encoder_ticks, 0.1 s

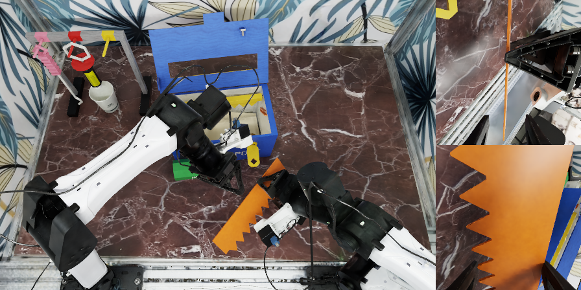R joints 40 51 34 -29 -9 -98, 194 -108 147, 41 56 -72, 45 56 70, 71. L joints -42 104 94 -74 43 -10, 188 -19 206, -42 -54 -73, -41 -60 69, 43. Camera 3 1 867, 40 2 -92, 0 -100 -2
2504,2628,2433,1722,1950,931,71,1566,3232,3121,1208,2533,1931,43

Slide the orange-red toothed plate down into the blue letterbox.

2507,2630,2417,1759,1925,909,30,1566,3232,3121,1208,2533,1931,44
